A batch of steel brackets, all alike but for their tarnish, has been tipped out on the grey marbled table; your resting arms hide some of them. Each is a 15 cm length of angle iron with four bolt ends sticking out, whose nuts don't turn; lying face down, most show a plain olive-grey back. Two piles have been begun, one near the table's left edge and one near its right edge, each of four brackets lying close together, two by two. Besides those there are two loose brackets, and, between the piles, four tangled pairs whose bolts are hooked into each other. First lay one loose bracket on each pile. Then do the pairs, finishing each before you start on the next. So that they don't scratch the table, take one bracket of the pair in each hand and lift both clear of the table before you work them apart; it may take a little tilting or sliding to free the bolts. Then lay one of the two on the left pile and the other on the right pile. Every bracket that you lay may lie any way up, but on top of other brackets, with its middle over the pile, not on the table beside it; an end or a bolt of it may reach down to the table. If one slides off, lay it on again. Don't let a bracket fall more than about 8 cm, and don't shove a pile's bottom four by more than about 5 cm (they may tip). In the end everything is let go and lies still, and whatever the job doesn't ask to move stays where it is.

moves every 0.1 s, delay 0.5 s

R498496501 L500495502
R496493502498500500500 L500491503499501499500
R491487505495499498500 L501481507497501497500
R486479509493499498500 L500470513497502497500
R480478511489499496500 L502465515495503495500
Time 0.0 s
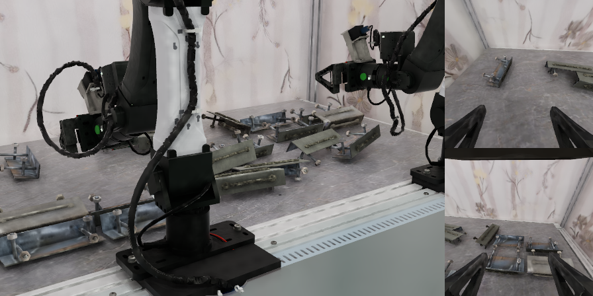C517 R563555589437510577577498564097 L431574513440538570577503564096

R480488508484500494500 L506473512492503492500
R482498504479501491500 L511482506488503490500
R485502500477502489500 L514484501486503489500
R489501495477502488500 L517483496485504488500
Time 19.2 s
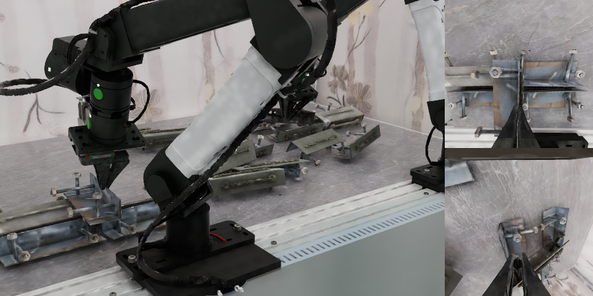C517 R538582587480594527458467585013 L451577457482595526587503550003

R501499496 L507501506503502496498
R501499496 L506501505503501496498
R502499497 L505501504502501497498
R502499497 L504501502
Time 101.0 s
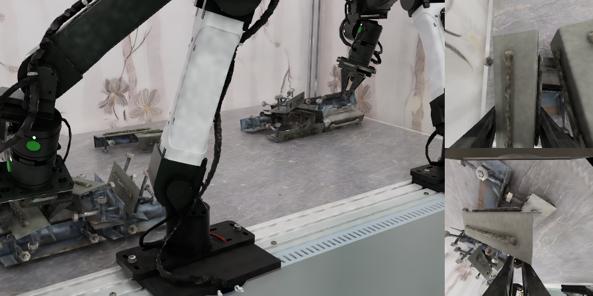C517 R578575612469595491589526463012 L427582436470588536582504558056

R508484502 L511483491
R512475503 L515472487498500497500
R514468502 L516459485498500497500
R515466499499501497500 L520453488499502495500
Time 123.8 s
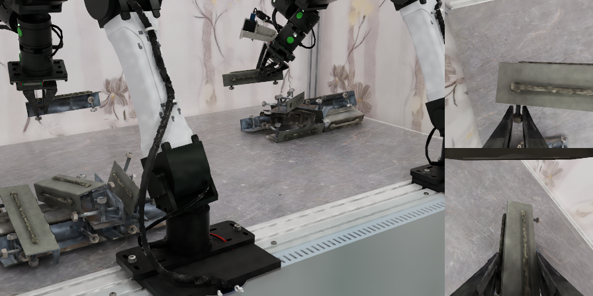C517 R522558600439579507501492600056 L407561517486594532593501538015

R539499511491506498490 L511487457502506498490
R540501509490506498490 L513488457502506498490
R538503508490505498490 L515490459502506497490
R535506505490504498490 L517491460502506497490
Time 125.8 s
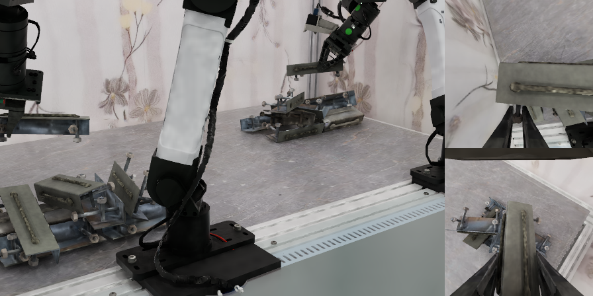C517 R564557622444581517534504594056 L418554449475590535595517526015

R499529492491497499490 L507511508507502497490
R500531490491497499490 L508512509507501496490
R500532489490497499490 L508511508507501495490
R500530489490498499490 L509509508507500495490
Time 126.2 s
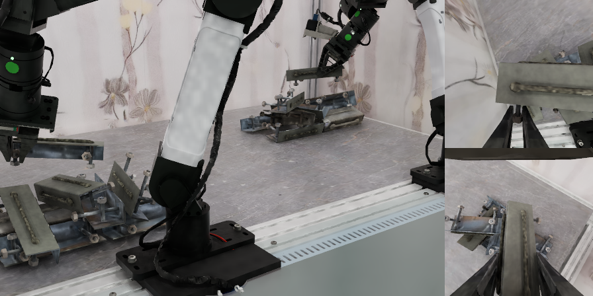C517 R564561622444581517534504594056 L423561444474590536596519522015

R499528490491498499490 L509510506506500495490
R499529490491498499490 L509512505505500494490
R500530490491498499490 L508511504504500494490
R500530489490498499490 L508510504504500494490
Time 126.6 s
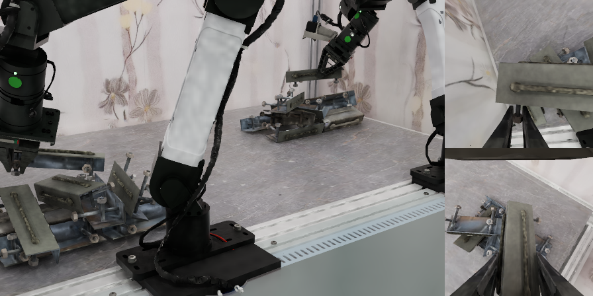C517 R564562623444581517534503594056 L423565444472589537596521520015

R500529490490498499490 L508510504504500494490
R499527490490498499490 L508509504504499494490
R499527489490498499490 L509508504504499493490
R500526489490498499490 L510507504505499492490
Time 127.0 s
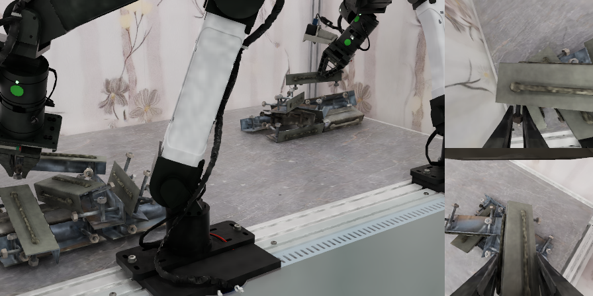C517 R564564623444581518534503594056 L423567445472588539596521520015

R500526489490498499490 L511507504505499492490
R500526488490498499490 L512507504505499492490
R500523489491498499490 L512506505505500492490
R501515489493498499490 L511505506504500493490
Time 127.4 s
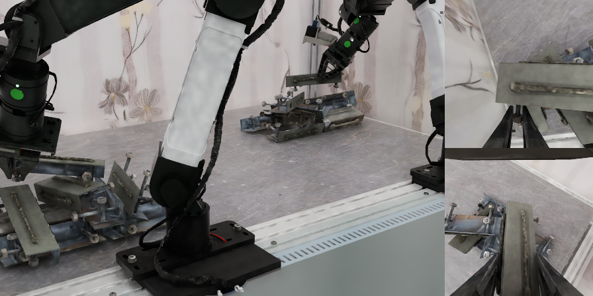C517 R564565623444581518534503594056 L422568445471587539595523520015

R501507492496498499490 L508503505503500495490
R500502494 L505500504502500497490
R499498497 L502499503
R499498499 L501499502
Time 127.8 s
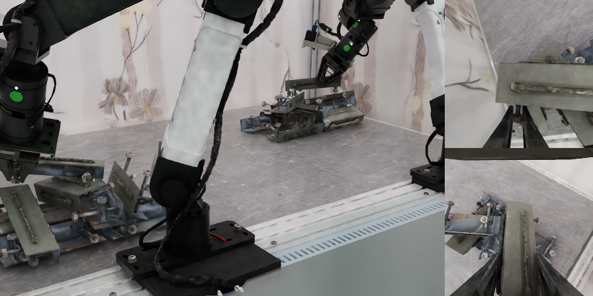C517 R564568623444581515534506594056 L423568445472588539595521521015

R499498500
hold
L498499500
L498499500
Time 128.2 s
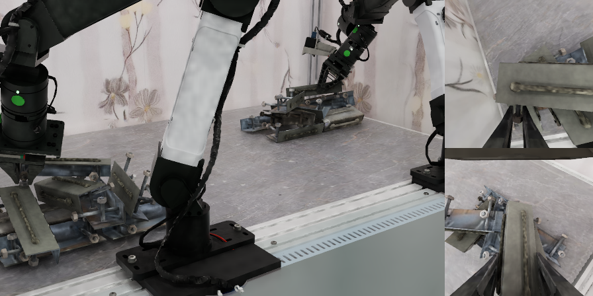C517 R564572620444583510532510594056 L425570445476588541596516521015

L498499500
L498499500
L498499499
L498498499
L498499499
L498498500
L498499500
L498498500
L498499499
L498499499
R500499500500500500529 L499499499500500501531
R501500500500500500529 L499499499499500501531
R503496500500500500525 L501497497499500501524
R508496500 L504496493
R517486499500502496500 L508484488
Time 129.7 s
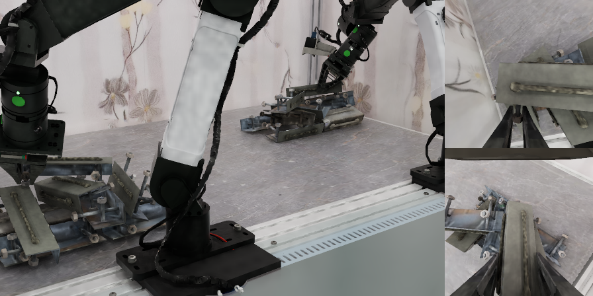C517 R564572620444583510532511594056 L425570446477588542597515522015

R525476498500502496500 L512473483
R529462497500503496500 L515461482497501498500
R529452495501502496500 L520456484497502496500
R523457493500502496500 L521465489498503494500
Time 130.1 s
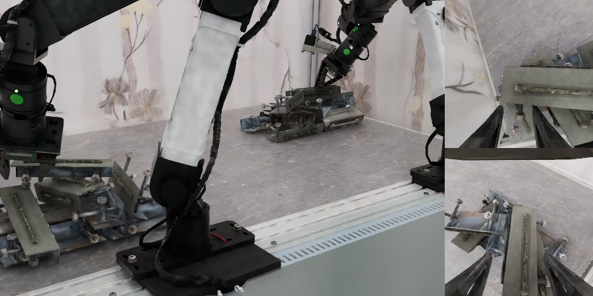C517 R563570620441581508530512595083 L424568446476587544596516522044

R518469490499501495500 L523477492498502493500
R514488489496501495500 L522494496499502492500
R511501491496501495500 L519503497498502493500
R510506494497502495500 L514506497498502494500
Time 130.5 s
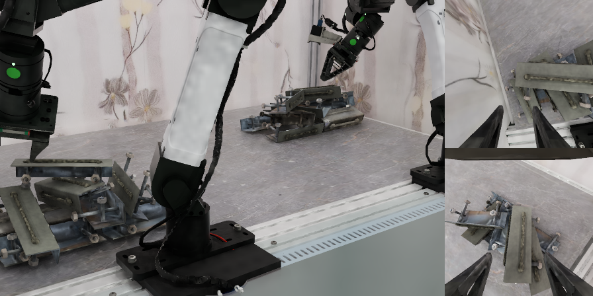C517 R567562621441580509531512594083 L423557442471586543595520524044

R510507498498502495500 L511506497498502496500
R510507499499503495500 L508505496498501497500
R510506500499503495500 L507505496498501497500
R509506500499503495500 L506505497498501497500
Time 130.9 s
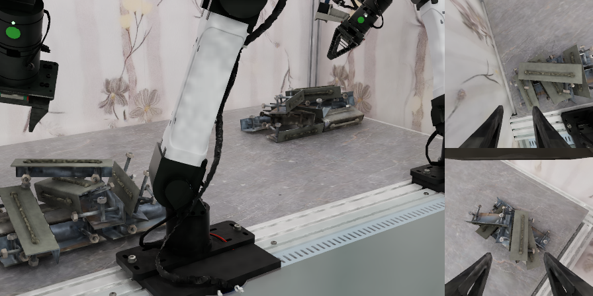C517 R570549620440580510530510595083 L426547440473586543595519523044

R508506500499502496500 L505504498498500498500
R506505499499502496500 L503504498
R504504499 L502504497
R502503499 L502504497
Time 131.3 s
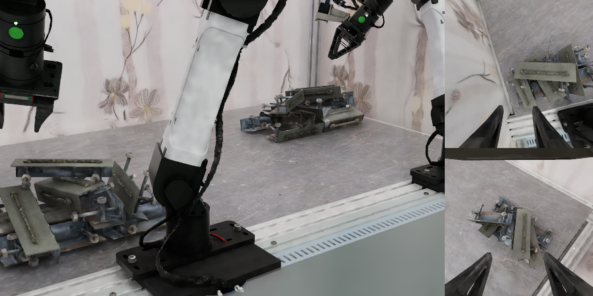C517 R570550619441580509530511595083 L428547440475586543596517522044

L502503498
L502502499
hold
hold
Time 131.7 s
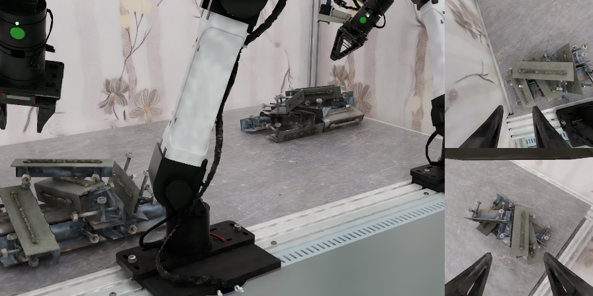C517 R572550619443582510531511594083 L428547440476587543596516522044

hold
hold
hold
hold
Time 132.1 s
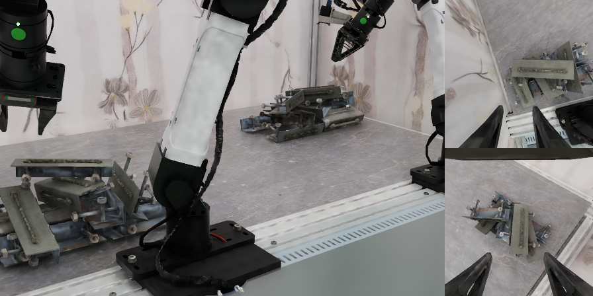C517 R573551619445583510532510594083 L429548439477588542596515522044

hold
hold
hold
hold
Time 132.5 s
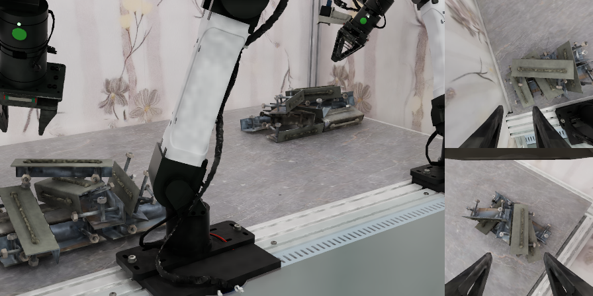C517 R573551619445583510532511594083 L429548439477588542596515522044

hold
hold
hold
hold
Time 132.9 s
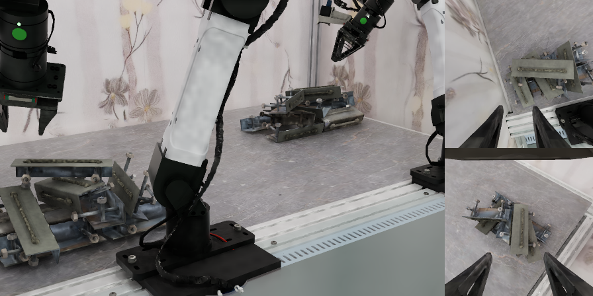C517 R573551619445583510532511594083 L429548439477588542596515522044

done
